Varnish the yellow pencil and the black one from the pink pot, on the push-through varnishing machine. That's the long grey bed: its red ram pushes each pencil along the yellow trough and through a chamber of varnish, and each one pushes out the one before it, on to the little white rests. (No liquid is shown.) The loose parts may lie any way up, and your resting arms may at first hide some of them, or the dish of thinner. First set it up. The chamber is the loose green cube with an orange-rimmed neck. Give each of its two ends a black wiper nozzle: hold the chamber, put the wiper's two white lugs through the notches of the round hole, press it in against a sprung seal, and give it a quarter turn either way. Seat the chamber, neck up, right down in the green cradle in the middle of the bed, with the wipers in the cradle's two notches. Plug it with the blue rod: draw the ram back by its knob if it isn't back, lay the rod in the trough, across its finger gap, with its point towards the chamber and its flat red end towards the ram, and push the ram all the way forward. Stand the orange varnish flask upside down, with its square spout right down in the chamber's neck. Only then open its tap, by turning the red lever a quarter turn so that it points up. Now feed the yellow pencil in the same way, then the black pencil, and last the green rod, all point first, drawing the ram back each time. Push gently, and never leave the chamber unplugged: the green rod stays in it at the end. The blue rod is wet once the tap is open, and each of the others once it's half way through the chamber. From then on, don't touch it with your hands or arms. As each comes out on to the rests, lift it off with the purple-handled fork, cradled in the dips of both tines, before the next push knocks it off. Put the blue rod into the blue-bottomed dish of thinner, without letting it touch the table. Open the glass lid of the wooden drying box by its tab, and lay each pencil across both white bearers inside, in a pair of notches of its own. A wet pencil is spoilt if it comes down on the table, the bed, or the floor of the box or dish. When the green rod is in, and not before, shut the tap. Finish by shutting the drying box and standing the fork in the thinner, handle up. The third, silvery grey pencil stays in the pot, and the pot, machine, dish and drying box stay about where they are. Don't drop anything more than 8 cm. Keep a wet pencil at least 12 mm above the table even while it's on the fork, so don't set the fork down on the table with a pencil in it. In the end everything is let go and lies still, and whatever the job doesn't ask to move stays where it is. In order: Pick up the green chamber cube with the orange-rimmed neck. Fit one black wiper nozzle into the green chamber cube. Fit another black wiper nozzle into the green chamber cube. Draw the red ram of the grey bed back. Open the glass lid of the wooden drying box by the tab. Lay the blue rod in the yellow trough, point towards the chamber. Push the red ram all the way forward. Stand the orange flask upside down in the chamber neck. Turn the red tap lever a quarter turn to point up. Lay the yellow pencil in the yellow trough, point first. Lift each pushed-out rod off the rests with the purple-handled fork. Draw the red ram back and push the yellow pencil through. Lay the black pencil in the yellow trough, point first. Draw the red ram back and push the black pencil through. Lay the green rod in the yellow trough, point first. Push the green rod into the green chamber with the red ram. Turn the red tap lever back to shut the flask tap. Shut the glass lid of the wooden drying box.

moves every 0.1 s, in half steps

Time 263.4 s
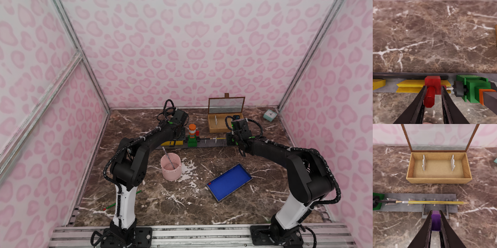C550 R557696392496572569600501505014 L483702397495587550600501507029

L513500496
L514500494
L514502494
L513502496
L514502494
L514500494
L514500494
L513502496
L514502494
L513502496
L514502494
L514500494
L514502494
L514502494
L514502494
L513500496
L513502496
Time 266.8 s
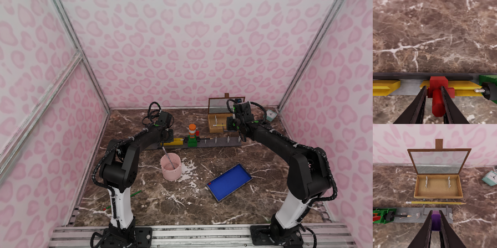C550 R557678404496568573600502504014 L466705396498587548600499507029

R506554588489498494490 L383490487
R501548592490496496490 L385490487
R501538595492496497490 L388490487
R501534586494496497490 L395490489504504504500
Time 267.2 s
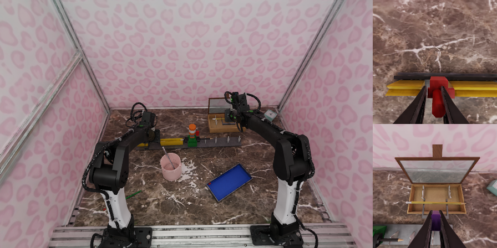C550 R557682421497569572600501504014 L449705395498588548600499508029

R503538574492496497490 L401488489504504504500
R503542545490496496490 L414486487504504504500
R500542528490496496490 L422484487501504504500
R500540508489496497490 L436484487
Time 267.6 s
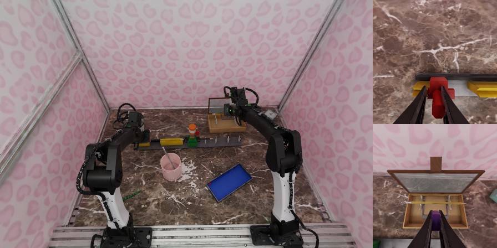C550 R558683429497569572600500504014 L437705395498588548600499507029

R499536504492498497490 L445482487
R500534503492498497490 L456480487
R501534501493498499490 L465480487
R501534501493498499490 L475480489
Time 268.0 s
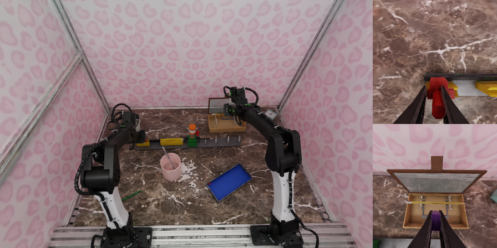C550 R558683429496570572600500505014 L433705395498588548600499506029

R501534501493498499490 L480480489
R501534501494500497490 L482480487
R501534501494500497490 L482480487
R501534501494500497490 L482480487
R501532501494500497490 L482480487
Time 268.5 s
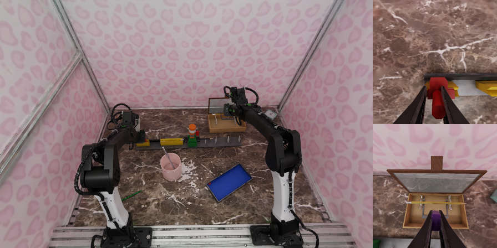C550 R558683429496570572600501505014 L433705395499588548600499505029

R501532501494500497490 L482480487
R500530500494500497490 L483484489
R501528501494500497490 L489492492
R501526501 L494504492
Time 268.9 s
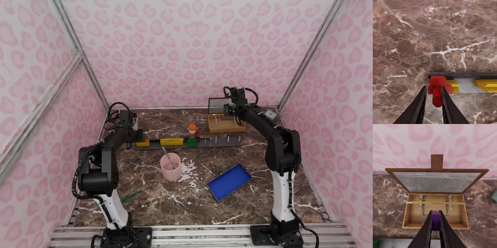C550 R558684429496570571600500505014 L431702394498587550600499505029

R501526501 L497510492
R500524500 L497510492
R500522500 L496510493
R501522501 L497510492
R501522501 L497508494
R501522501 L497508494
R501522501 L497508494
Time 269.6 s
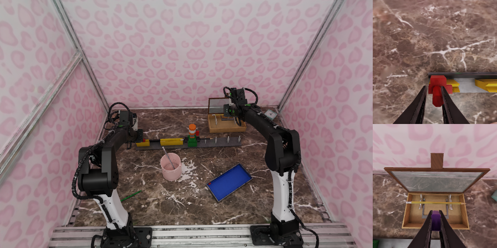C550 R558685429496570571600500505014 L431702394498587550600499505029

R501522501 L497508494
R501518501 L497508494
R500510500 L497508494
L497504497
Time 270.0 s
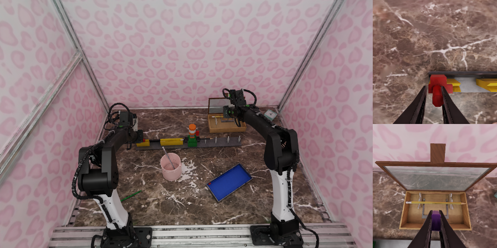C550 R558688429497572569600500505014 L430703393497587549600500506029

R501494501
R501494501
R501494501
R501494501
R501494501
R501494501
R500498503 L503496497
R500500506 L506490494
R499508510 L509470480500496500500
R499518513 L510450467
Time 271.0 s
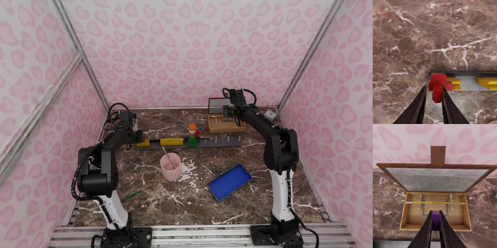C550 R557688430497572569600500505014 L430701392497587549600501506029

R499524516 L493448442494476492500
R497524520 L477456424490458484500
R499516521 L455486395482432473500
R499508521 L442512374475416463500
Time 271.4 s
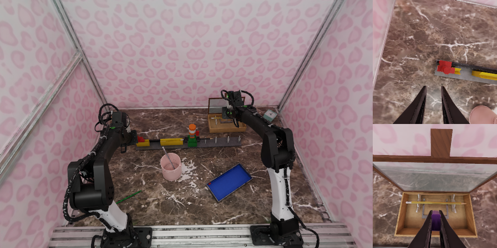C550 R557693432497573568600499505014 L426693383493588547598497521029

R500500517506500500490 L442528363473404459500
R501496516507500501490 L448532360473398459500
R501494513507500501490 L461532361477396460500
R501494510 L468530363479394462500
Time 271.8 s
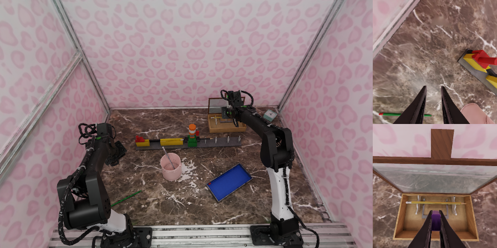C550 R557693433497573568600499506014 L414696362489594532574486566029

R500496508 L479530363479394465500
R501498507 L489530364480394466500
R500498506 L500530364479394467500
R500498506 L507530363477392469500
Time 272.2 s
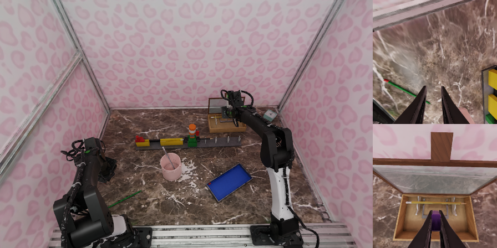C550 R557693433497572569600499506014 L408701338490598516520486597029

R500498506 L517530367477392472500
R500498506 L527530368477394472500
R500498506 L533528385479408476500
R501500504 L533524402482420479500
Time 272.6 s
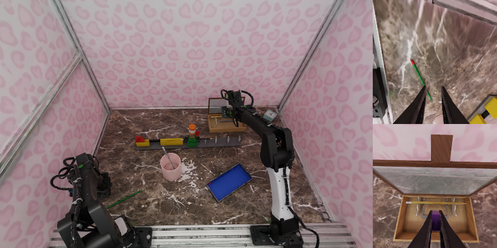C550 R557693434497572570600499506014 L408705319495600506470493595029

L528518432486444483500
L525514452489462486500
R501504499 L521508473492478489500
R501506499 L520506483493488490500
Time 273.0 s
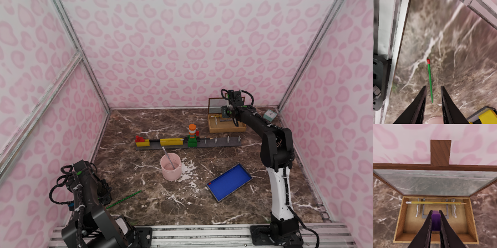C550 R557692434497571571600500505014 L409706313497600502453497588029

R501506499 L518506487493492490500
R500506497 L518506487493496490500
R500506497 L518504487494496492500
R500506497 L517504489494496492500
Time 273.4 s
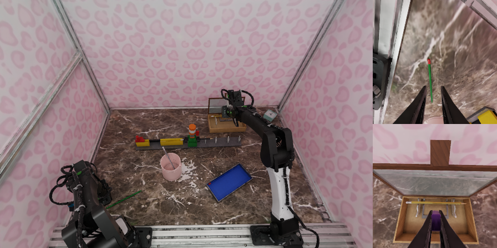C550 R557692434497571571600500505014 L409706312497600502452497587029

R500506497 L517504489494496492500
R500506497 L517506489493496490500
R500506497 L517506489493496490500
R500506497 L517506489493498490500
R500506497 L517506489493498490500
R500506497 L517506489493498490500
R500506497 L517506489493498490500
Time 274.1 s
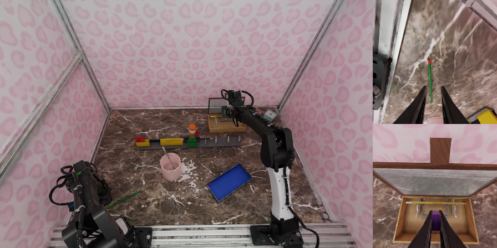C550 R557693434497571570600499505014 L409706312497600502451497587029

L517506489493498490500
L516506490494498492500
L513504493496498493500
L508502497
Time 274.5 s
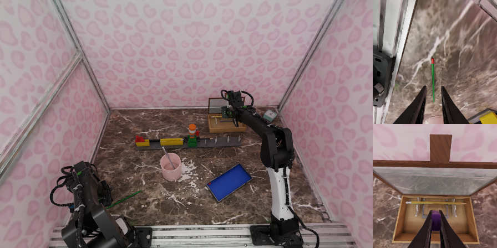C550 R557693434497571570600499505014 L410707311499600500451500587029

L507502499
L506502500
L506502500
L506502500
L506502500
L506502500
L506502500
L506502500
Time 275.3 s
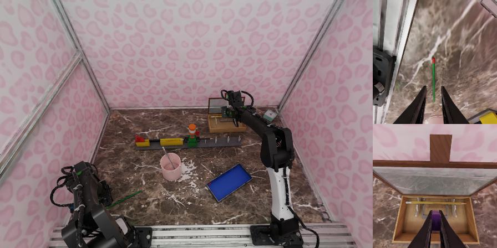C550 R557693434497571570600499505014 L411707311500600500450500587029

hold
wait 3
R499500501 L500508500
R499504501 L500518500
R500510503 L500534503
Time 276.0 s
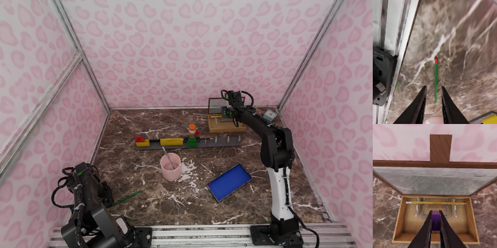C550 R557693434497571570600499505014 L412709309502600498450503586029

R500516503 L496544507501500501500
R500522503 L493546513
R500528503 L490546516504502504500
R500528506 L487538518508502506500
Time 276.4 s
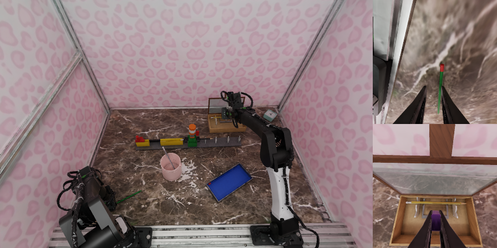C550 R557696434497571570600499505014 L413717308505600495450507586029

R500524506 L486532520508502506500
R501518504 L486520520510502507500
R500512503 L489514517506502506500
R500508503 L490506516506502506500
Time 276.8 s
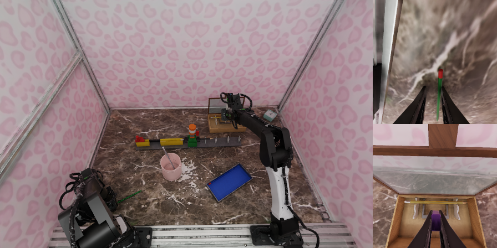C550 R557698434497571570600499505014 L413720309504600496449506586029

R500506503 L489506514506502506500
R501506501 L489506514506502506500
R501508501 L489506514506502506500
R501508501 L489506514506502506500
R500508500 L490506513506502506500
R500508500 L490506513504502504500
R500508500 L490506513504502504500
R500508500 L490506513504502504500
R500508500 L490506513506502506500
R500508500 L489506514506502506500
R500508500 L489506514506502506500
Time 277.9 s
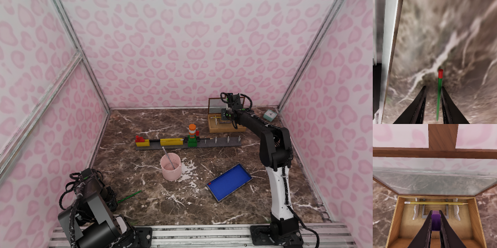C550 R557698435497571570600500505014 L413720309504600496449506586029

R500506500 L490506513506502506500
R500504500 L490506513504502504500
L490506513504502504500
L490506513504502504500
L490506513506502506500
L489504514506502506500
L490506513506502506500
L490506513506502506500
L490506513506502506500
L490506513506502506500
L490506513504502504500
R500500497 L490504513506502506500
R501500496 L489504514506502506500
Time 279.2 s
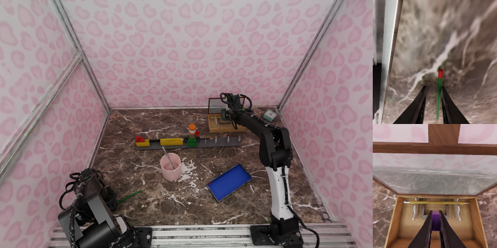C550 R557699435497571570600499505014 L413720309504600496449506586029

R501500487 L487504516506502506500
R500498480 L486504517507502507500
R499492473 L486504517507502507500
R500490463 L484504516507502507500
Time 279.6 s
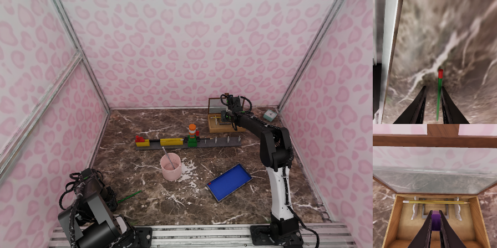C550 R557700434496570571600500505014 L413720309504600496449506586029

R501490459 L484504516507504507500
R503492458493500499490 L486504514506504506500
R501490465493500499490 L487504516506504506500
R500490469493500499490 L487504516506502506500
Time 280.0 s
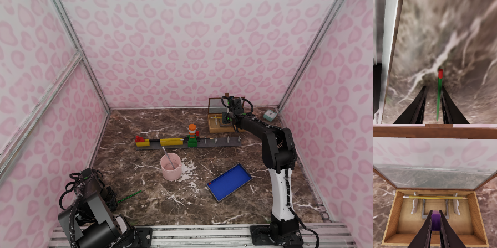C550 R558700431496570572600500505014 L413720309504600496449506586029

R499490473493500499490 L487504516506502506500
R499490473493500499490 L486504514506502506500
R499490476 L486504514506504506500
R499490476 L486504514506504506500
R499490476 L487504516506504506500
R499490476 L487504516506502506500
R499490476 L487504516506502506500
R499490476 L486504514506502506500
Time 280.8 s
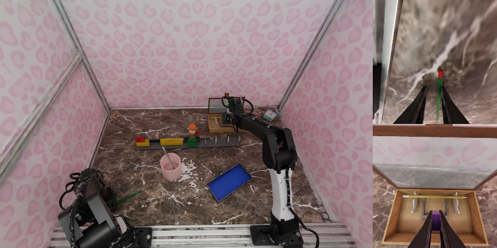C550 R558700430496570571600500505014 L413720309504600496449506586029

R499490476 L486504514506502506500
R497490480 L486504514506504506500
R496490487 L487504516506504506500
R496492496 L487504516506504506500
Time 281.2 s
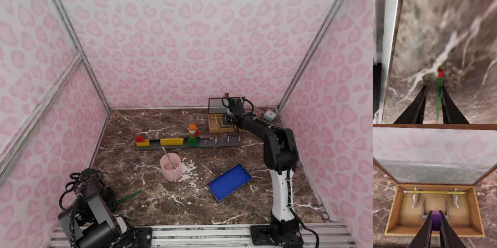C550 R558700427497572569600499506014 L413720309504600496449506586029

R497492500 L487504516506502506500
R497492500 L486504514506502506500
R497492500 L486504514507502507500
R497492500 L486504514506504506500
R497492500 L487504516506504506500
R497492500 L487504516506504506500
R497492500 L487504516506502506500
R499492501 L486504514506502506500
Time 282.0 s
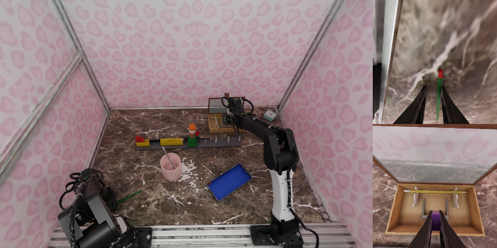C550 R558700427497573569600499506014 L413720309504600496449506586029

R500492503 L486504514506502506500
R500492503 L486504514506504506500
R501492504 L487504516506504506500
R501492504 L487504516506504506500
R500492506 L487504516506502506500
R500492506 L486504514506502506500
R500492506 L486504514506502506500
R501492504 L487504516506504506500
R501492504 L487504516506504506500
R501492504 L487504516506502506500
R501492504 L486504514506502506500
R500492506 L486504514507502507500
R501494504 L486504514507504507500
R500486506 L487504516506504506500
R500480506 L487504516506502506500
R500460506 L486504514507502507500
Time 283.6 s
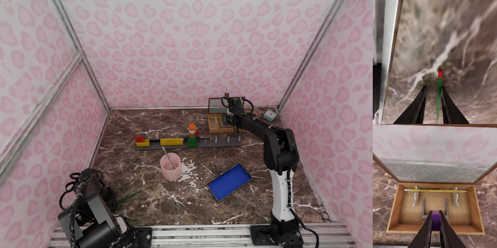C550 R558700426497573568600499506014 L413720309504600496449506586029

R499442507 L484504516507502507500
R499420507507500501490 L484504516507502507500
R496402507510500501490 L486504517507502507500
R494402483511502503490 L486504517507502507500
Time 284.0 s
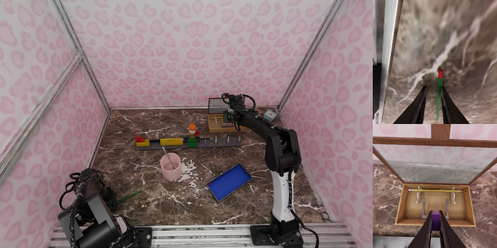C550 R558694425497574567600499506014 L413720309504600496449506586029

R493408462511504503490 L486504517507502507500
R494434421510504504490 L484504516507502507500
R496462391507506501490 L484504516507502507500
R502494377504504501490 L484504516507502507500
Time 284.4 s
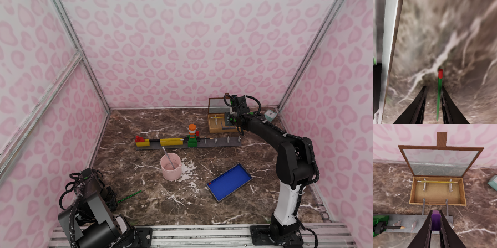C550 R556683412496573569600499506014 L413720309504600496449506586029

R504506383507504501490 L486504517507502507500
R507518414508504503490 L486504517507504507500
R509526443508504503490 L486504517507502507500
R503530486511504503490 L484504516507502507500
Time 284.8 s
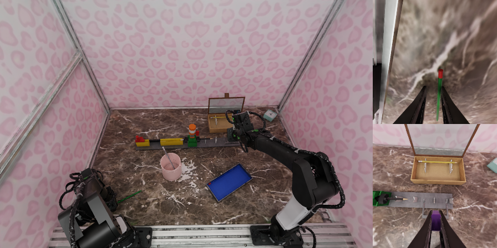C550 R557687391497575566600499507014 L413720309504600496449506586029

R500534508510504501490 L484504516507502507500
R497530523511502503490 L484504516507502507500
R497526528511502503490 L486504517507502507500
R496528527508502503490 L486504517507502507500
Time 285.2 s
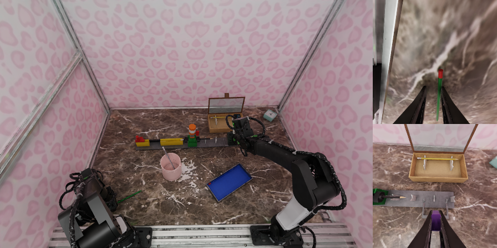C550 R558692389496573568600499506014 L413720309504600496449506586029

R499528524 L486504517507502507500
R499524521 L484504516507502507500
R500520520 L484504516507502507500
R501518518 L484504516507502507500
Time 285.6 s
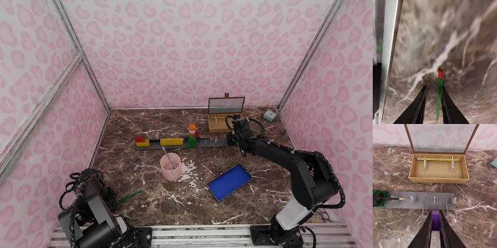C550 R557693390496572569600500506014 L413720309504600496449506586029

R500518517 L486504517507504507500
R501520516 L486504517507504507500
R501520516 L486504517507502507500
R501520516 L484504516507502507500
R501520516 L484504516507502507500
R501520516 L484504516507502507500
R501520516 L487504516507502507500
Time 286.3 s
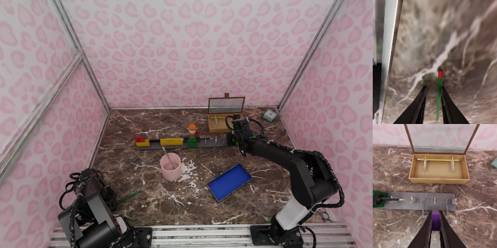C550 R557693391496572570600500506014 L413720309504600496449506586029

R501516513 L486504517507504507500
R501506510 L484504516507502507500
R500496508 L484504516507502507500
R500494506 L484504516507502507500
